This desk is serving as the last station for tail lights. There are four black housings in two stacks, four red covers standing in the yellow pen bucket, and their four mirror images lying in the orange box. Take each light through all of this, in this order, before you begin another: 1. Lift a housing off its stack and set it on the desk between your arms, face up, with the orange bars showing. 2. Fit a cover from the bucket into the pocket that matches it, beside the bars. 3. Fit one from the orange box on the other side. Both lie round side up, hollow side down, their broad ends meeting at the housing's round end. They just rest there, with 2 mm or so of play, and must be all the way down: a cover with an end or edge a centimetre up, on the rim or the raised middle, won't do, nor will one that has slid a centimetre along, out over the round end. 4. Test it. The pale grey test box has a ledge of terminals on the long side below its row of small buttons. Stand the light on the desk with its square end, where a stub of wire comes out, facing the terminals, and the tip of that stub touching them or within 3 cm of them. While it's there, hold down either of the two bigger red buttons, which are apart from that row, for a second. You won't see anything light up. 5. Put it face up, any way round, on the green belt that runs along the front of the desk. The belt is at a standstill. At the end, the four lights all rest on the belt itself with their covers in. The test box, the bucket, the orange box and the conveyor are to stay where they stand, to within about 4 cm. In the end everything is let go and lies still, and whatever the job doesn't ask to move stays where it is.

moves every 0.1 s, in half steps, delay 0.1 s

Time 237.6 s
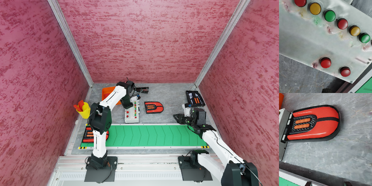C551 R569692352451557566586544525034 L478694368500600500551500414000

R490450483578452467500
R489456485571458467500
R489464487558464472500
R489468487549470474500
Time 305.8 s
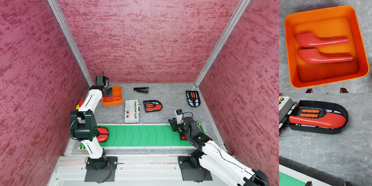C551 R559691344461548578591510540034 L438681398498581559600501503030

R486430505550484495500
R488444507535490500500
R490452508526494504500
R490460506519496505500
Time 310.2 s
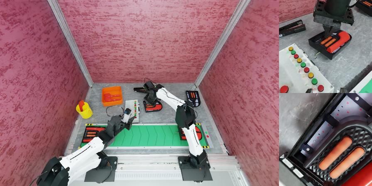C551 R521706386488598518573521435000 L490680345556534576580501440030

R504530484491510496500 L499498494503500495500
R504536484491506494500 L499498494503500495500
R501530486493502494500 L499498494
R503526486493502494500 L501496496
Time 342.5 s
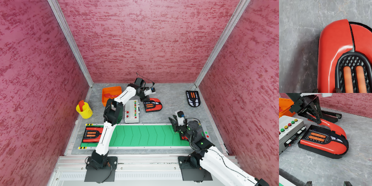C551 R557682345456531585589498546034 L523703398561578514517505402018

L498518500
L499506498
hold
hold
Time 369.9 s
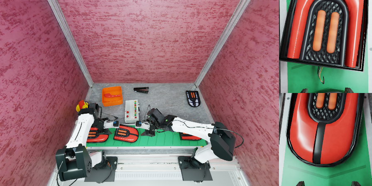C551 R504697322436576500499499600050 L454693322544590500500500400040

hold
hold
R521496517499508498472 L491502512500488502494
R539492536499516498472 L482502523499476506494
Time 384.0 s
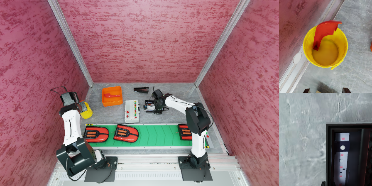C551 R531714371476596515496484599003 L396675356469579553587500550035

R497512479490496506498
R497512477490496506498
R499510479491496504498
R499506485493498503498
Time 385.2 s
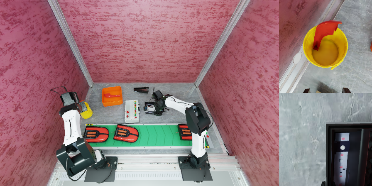C551 R530716368474596510495489599003 L396675356469579553587500550035

R499498504
R499498504
R499502504
R499506504
R499506504502500500514
R499504504502500500514
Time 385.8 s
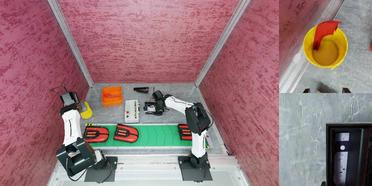C551 R530716368474596509495489599004 L396675356469579553587500550035

R499504504502500500511
R502504500
R502504500
R502504500
R506486499
R512468501
R517444498
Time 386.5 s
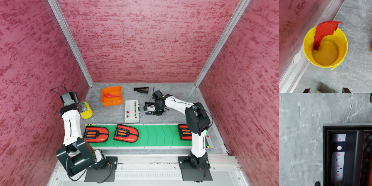C551 R530716368473596510494488599016 L396675356469579553587500550035

R524424495
R524414487
R523412483
R517436481
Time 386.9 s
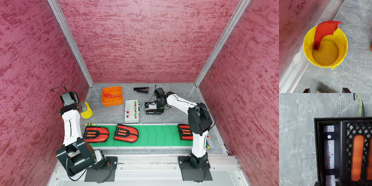C551 R532708370473596511495487599016 L396675356469579553587500550035

R514462477
R512484474495500497500
R511488478
R509486479
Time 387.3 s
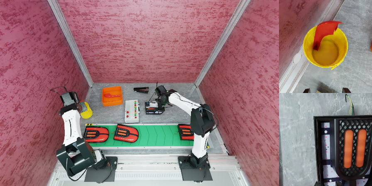C551 R533703370473595512495486599016 L396675356469579553587500550035

R508486481
R508488483
R505492489
R504500493
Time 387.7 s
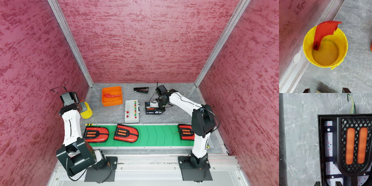C551 R534701369473595512495486599016 L396675356469579553587500550035

R501506494
R501508496
R500506498
hold
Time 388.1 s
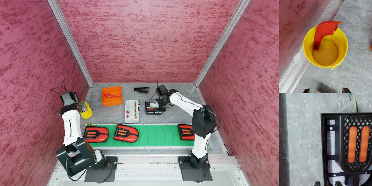C551 R534701368473596511495487599016 L396675356469579553587500550035

hold
hold
L489504522493514503527
L477510544488528506527
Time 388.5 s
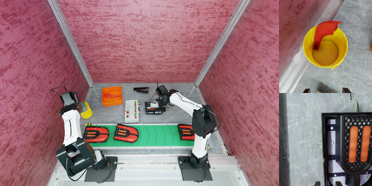C551 R534701368473596511495488599016 L396675357470579553587501549041

L458518574484548509515
L450518593485562511500
L455516588489564510500
L466518574494560509500
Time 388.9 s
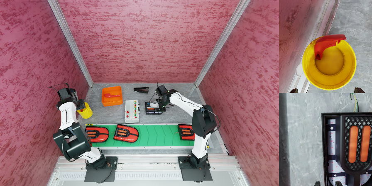C551 R534701368473596511495488599016 L387681367478584549595507532061

L490504545497544505500
L502492525501530504500
L509482514503518503500
L508480510506512501500
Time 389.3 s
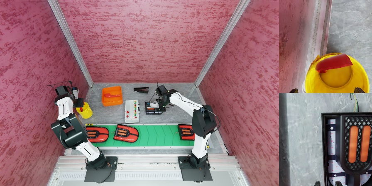C551 R534701368473596511495488599016 L384685373485586549599510512061

L506480510506508501500
L506480510506506499500
L504482509
L503486507
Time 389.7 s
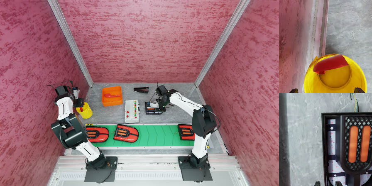C551 R534701368473596511495488599016 L385684374487585551599510509061

L501492502
hold
hold
hold
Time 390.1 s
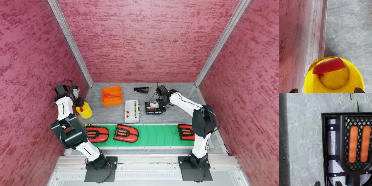C551 R534701368473596511495488599016 L385683374487585552599509509061

hold
L501500504501490502500
L502504509501480504500
L502508511502470509500
L503512513504462511500
L502516509504460511500
L494514507506458512500
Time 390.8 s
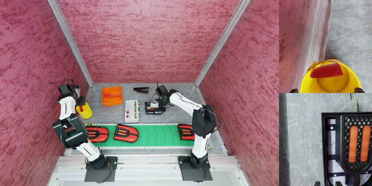C551 R534701368474596511495488599016 L387684377478584550597513521061

L489508504506466510500
L486502499504476507500
L480514506505484505500
L476530513503488505500
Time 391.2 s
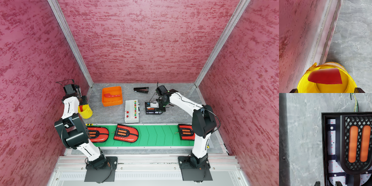C551 R534701368474596511495488599016 L386685378471583549594514531061

L477542517501490502500
L479556520498492501500
L485554511496494499488
L490542506496494501488
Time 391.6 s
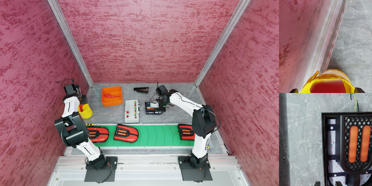C551 R534701368474596511495488599016 L384687381470581550594515532059

L492528500498494501493
L494526499498494501500
L495528497496494501500
L495530495496494499500
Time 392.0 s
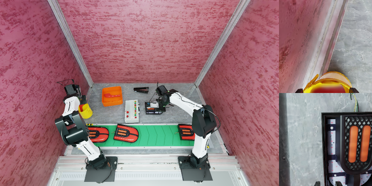C551 R534701368474596511495488599016 L384688381470581551593515532050

L497528495496494499500
L499522498
L498510500498498500460
L498500500500500500460
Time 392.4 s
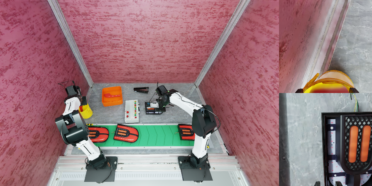C551 R534702368474596511495488599016 L383692381469582548593515535040

L500498500500500500461
L502498500500500500461
L502498500500500500461
L510484502
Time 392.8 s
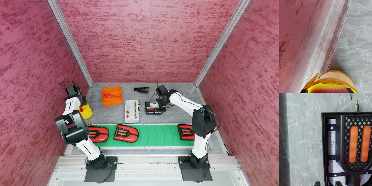C551 R534702368474596511495488599016 L383692381468582548592515535040

L519470505
L528448502
L536430502
L539398499
L541372493
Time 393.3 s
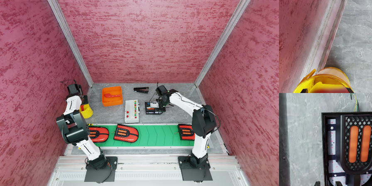C551 R534702368474596511495488599016 L386689381469583546593515535040

L540356487
L542358479
L539384472
L536410469
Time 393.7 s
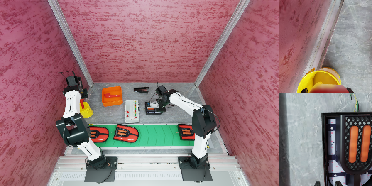C551 R534702368474596511495488599016 L391670383468581550592515535040

L525444471
L517466473
L511480478
L510478484
